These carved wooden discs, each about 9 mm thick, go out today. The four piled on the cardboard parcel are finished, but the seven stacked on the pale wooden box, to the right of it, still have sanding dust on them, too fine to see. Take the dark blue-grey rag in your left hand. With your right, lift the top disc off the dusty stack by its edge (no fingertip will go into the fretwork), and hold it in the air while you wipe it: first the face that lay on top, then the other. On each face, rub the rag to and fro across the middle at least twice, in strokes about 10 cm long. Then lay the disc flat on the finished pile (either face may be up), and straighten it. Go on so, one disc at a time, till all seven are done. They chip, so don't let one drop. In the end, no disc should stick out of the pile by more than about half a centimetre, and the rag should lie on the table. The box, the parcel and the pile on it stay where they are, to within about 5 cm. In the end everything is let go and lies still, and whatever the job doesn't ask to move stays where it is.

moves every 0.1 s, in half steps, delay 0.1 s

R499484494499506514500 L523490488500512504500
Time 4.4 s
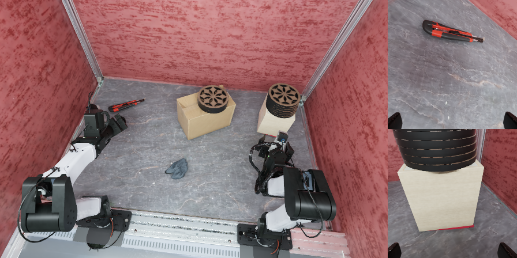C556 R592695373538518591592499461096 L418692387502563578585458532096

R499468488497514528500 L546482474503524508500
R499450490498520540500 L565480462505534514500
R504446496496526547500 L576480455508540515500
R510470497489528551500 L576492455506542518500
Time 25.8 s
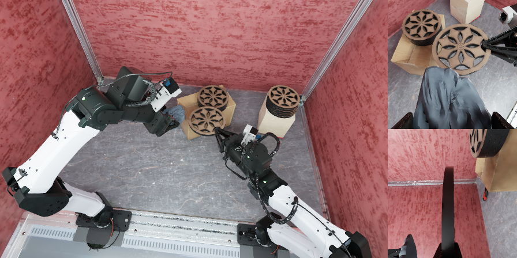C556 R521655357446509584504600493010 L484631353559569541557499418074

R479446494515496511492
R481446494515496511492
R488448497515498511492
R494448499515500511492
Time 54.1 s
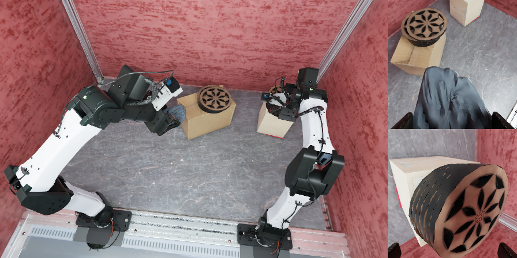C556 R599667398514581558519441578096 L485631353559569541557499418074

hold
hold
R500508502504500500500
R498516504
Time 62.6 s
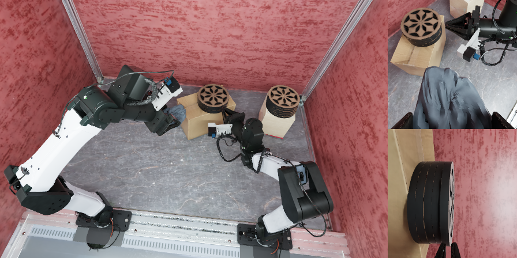C556 R534667392457505590497400504007 L485631353559569541557499418074

R513478469492498499500
R510496479492500499500
R507520491488500497500
R506528495488498497500
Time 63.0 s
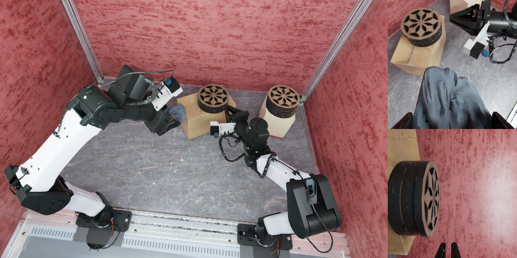C556 R535661389457504590497400503007 L485631353559569541557499418074

R504522496490498497500
R504518496492498499500
R502514496494498499500
R502508496
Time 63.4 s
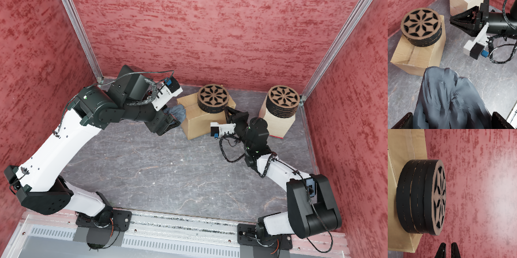C556 R535664389457508590496400507007 L485631353559569541557499418074

R500504496
R500500496
R500498496
hold
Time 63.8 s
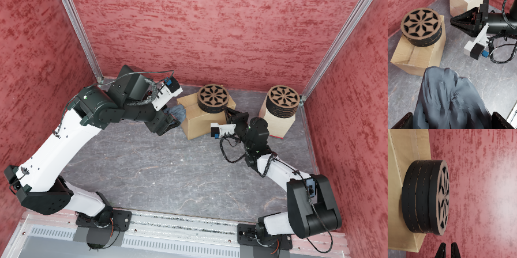C556 R535664389457509590496400508007 L485631353559569541557499418074

hold
hold
R500504498
R500504498
hold
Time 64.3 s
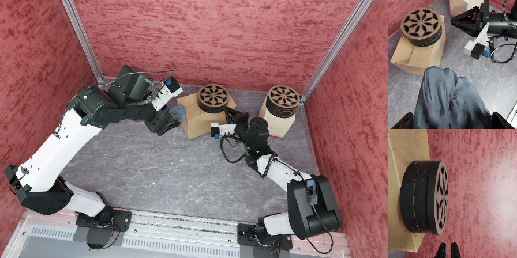C556 R535664388457509590496400508007 L485631353559569541557499418074

hold
hold
hold
R528490497490510499540
